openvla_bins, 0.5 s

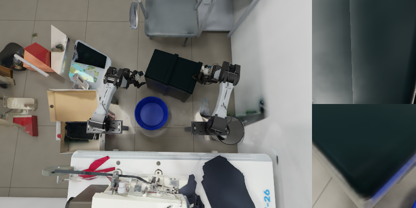R -115 -218 1390, 73 -25 64, 44 89 -15, 92. L 314 -214 1336, -68 -17 72, 64 34 69, 34. Camera 1705, 0 -16 -99

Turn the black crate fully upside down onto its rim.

138 126 137 127 128 128 255 128 128 128 128 128 128 65
